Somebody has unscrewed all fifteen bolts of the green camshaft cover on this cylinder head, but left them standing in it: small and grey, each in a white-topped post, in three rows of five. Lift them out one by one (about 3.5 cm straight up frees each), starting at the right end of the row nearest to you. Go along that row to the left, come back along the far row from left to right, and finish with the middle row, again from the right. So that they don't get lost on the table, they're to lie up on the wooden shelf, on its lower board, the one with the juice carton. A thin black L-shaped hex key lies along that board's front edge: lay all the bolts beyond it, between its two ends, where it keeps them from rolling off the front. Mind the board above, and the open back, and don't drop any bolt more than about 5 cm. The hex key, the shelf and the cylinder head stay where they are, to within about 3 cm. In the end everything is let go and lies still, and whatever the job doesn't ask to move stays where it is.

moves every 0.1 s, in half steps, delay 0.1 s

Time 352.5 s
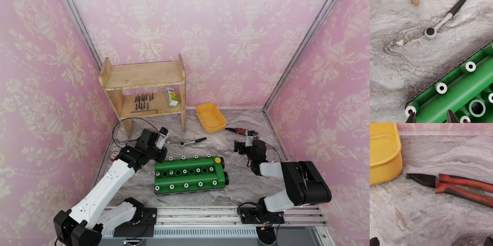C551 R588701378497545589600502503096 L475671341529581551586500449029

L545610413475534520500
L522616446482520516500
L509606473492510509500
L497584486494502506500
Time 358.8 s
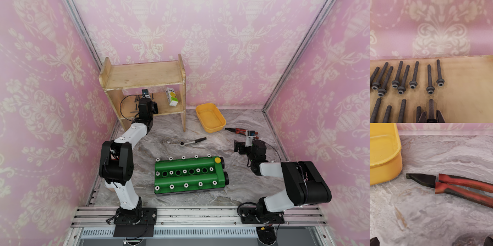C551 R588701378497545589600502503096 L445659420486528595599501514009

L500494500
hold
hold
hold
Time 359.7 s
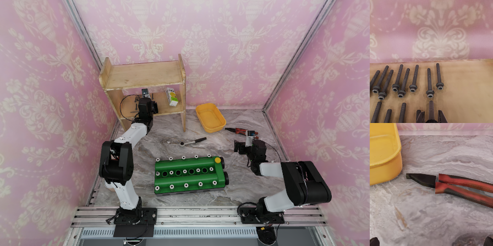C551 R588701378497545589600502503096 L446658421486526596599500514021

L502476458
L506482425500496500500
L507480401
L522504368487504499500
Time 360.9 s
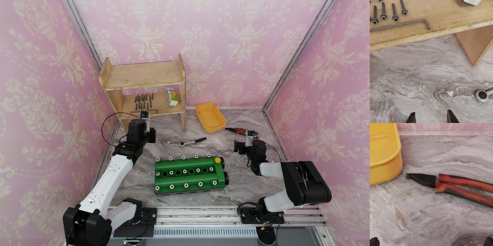C551 R588701378497545589600502503096 L455661366509559581599501488030

L524598292420544520500
L518600314432536521500
L513600334442530522500
L518608375458528518500
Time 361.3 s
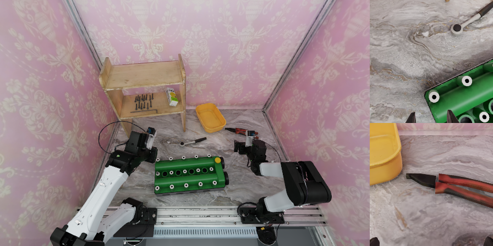C551 R588701378497545589600502503096 L461671340519580556595500467030

L520612408470528513500
L509610445480516509500
L501602470489508506500
L498578484494504503500
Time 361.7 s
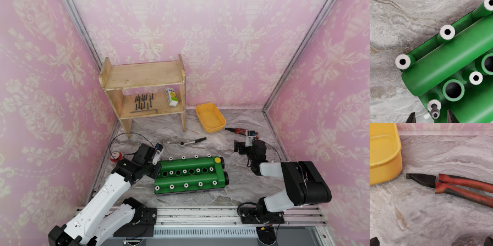C551 R588701378497545589600502503096 L464688328520589541590500455030

L498560484496502501500
L500532489
L500518489
L500510489
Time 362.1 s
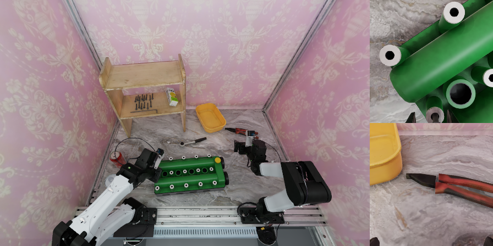C551 R588701378497545589600502503096 L464696327519590539589500455030

L498512484
L497514483494502503500
L495514482494502503500
L495512482494502503500
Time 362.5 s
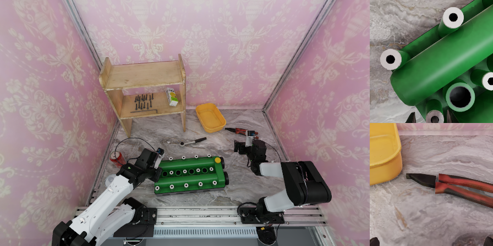C551 R588701378497545589600502503096 L464696327520590540589500455030

L496508485494502503500
L497506489
L497506492
L499504496
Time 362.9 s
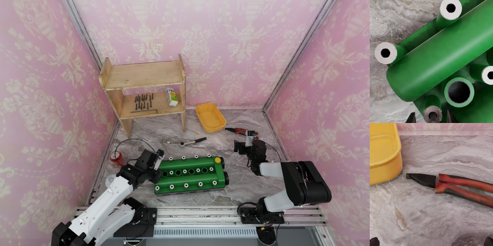C551 R588701378497545589600502503096 L464697326519590539589500454030

L499502499
hold
hold
hold
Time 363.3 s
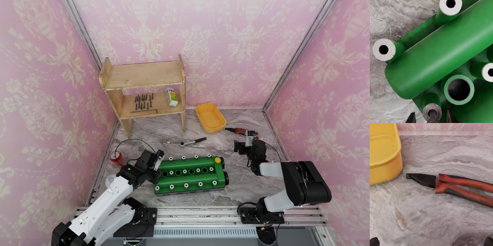C551 R588701378497545589600502503096 L463697325519591538589500454030

hold
L501498501501500499470
L501498501501500499470
L500500500501500499489
L500500500500500500491
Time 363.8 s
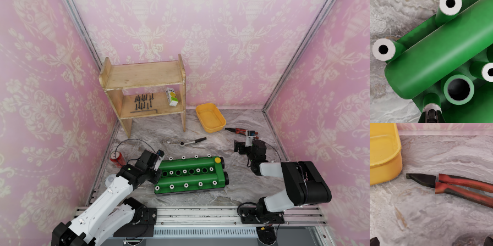C551 R588701378497545589600502503096 L464697325519591538589500454010

L500500500500500500491
L500502500500500500491
L496478493496500501491
L491456486492498503491
L490428490494496503491
L487414493497492503491
L490390524517482494491
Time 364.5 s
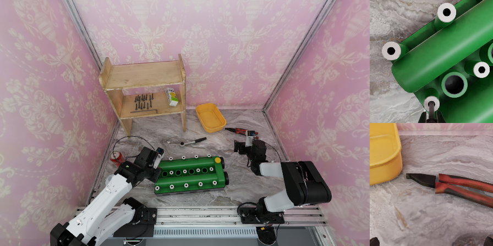C551 R588701378497545589600502503096 L464688325519591537589500454010

L492370557532474487491
L487354605556458479491
L478348643573448473491
L470354666587440473491
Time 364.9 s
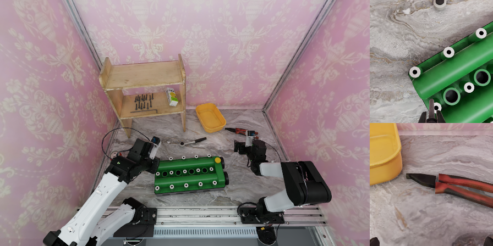C551 R588701378497545589600502503096 L463669336520579557594500466010

L466350676597436472491
L463350679604438476491
L456356677607438481491
L455368676600442486491
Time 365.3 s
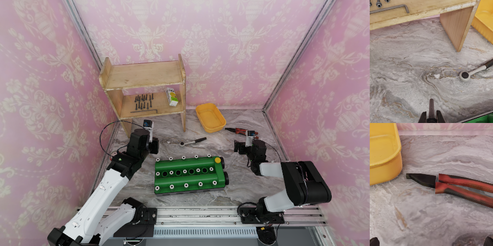C551 R588701378497545589600502503096 L460656357509552585599501489010

L457370676595448489491
L470408672568468493491
L481446666542486497491
L485460659527494495491
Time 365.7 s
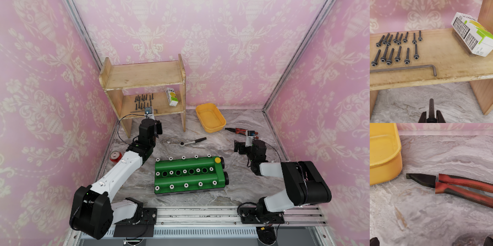C551 R588701378497545589600502503096 L456655388490527596599502510010

L488464653521498495491
L486474635514500494491
L483488620506500497491
L477494587501498499491
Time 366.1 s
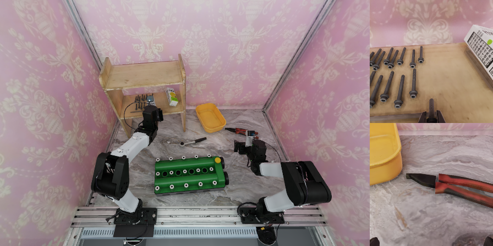C551 R588701378497545589600502503096 L454658408489527596599501512010

L473498563500496500491
L479496533
L488490519
L495486511
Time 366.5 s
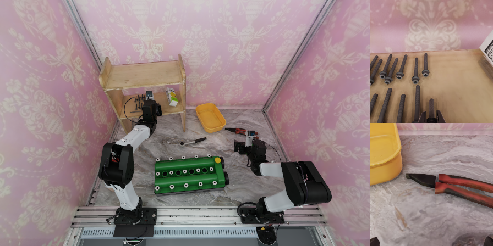C551 R588701378497545589600502503096 L451660417487529595599500513010

L495486511
L495486511
L495486511
L494486509
L494488506
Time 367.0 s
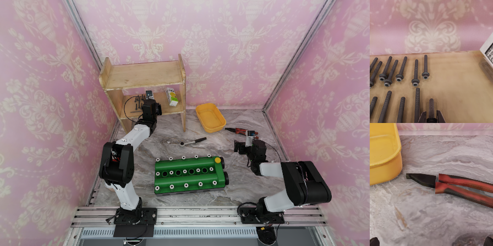C551 R588701378497545589600502503096 L451659418487528595599501513010

L497492503
L499496501
hold
hold
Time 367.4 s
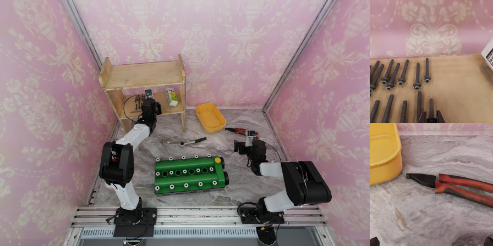C551 R588701378497545589600502503096 L451658418487527595599501514010

L500488500503500500531
L500478500503500500531
L501474482503498500523
L502476460503496500500
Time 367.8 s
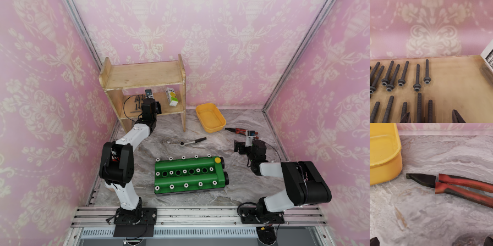C551 R588701378497545589600502503096 L451657419487526596599500514039

L503482431
L503478405503492500500
L510480381504492499500
L514490368503494497500
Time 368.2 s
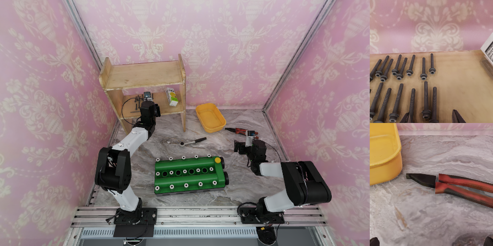C551 R588701378497545589600502503096 L450656410485527595599501515039

L512508361500494497500
L508518363497492497500
L508522377496494499500
L507524390494494500500
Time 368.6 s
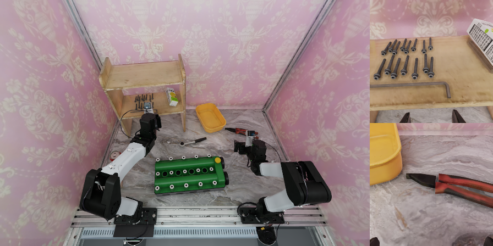C551 R588701378497545589600502503096 L454656388485526595599502515039

L507512418497498497500
L512504439500502497500
L506504462
L502512475
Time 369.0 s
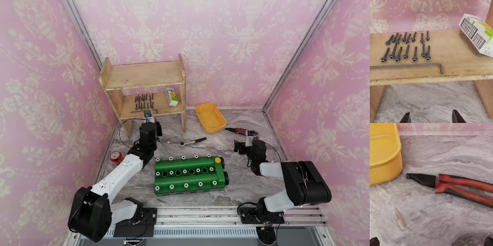C551 R588701378497545589600502503096 L456654379487524596599501513039

L498518482
L497520483496496499500
L497518483496496499500
L497518483496498499500
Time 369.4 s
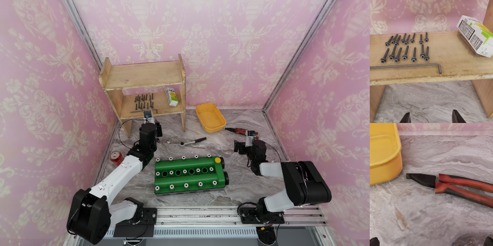C551 R588701378497545589600502503096 L456655378487524596599501513039

L498512484
L498504490
L499500496
L500500500
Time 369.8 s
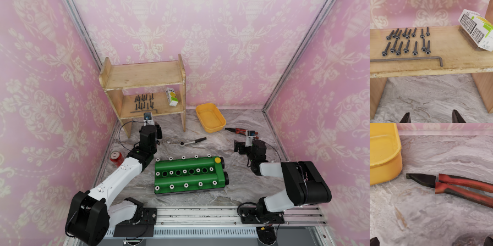C551 R588701378497545589600502503096 L456656376487526596599501514039

hold
hold
hold
hold
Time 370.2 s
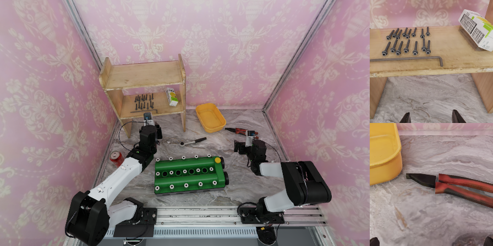C551 R588701378497545589600502503096 L456656376487526596599501514039

hold
hold
hold
hold
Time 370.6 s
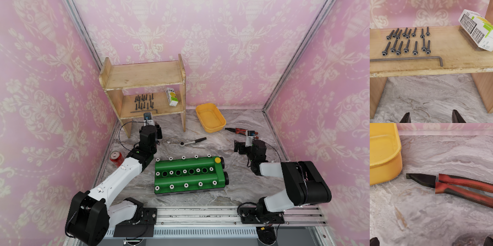C551 R588701378497545589600502503096 L456656376487526596599501514039

hold
hold
hold
hold
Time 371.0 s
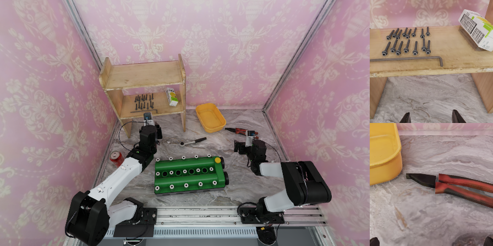C551 R588701378497545589600502503096 L456656376487526596599501514039

done
